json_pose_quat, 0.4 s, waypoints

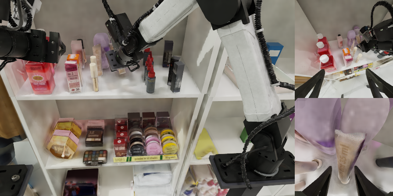R 451 17 42, 73 21 -65, 36 -93 10, 53. L 262 198 191, 87 -22 -44, -25 -97 0, 94. Camera -257 2 420, 79 -12 -61, -10 -99 5
{"right": {"position": [0.451, 0.017, 0.042], "rotation": [0.032, -0.890, -0.186, -0.414], "gripper": 0.053}, "left": {"position": [0.262, 0.198, 0.191], "rotation": [0.066, 0.843, -0.108, 0.523], "gripper": 0.094}}

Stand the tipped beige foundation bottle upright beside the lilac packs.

{"right": {"position": [0.460, 0.017, 0.047], "rotation": [0.039, -0.884, -0.177, -0.431], "gripper": 0.047}, "left": {"rotation": [0.066, 0.842, -0.108, 0.524]}}
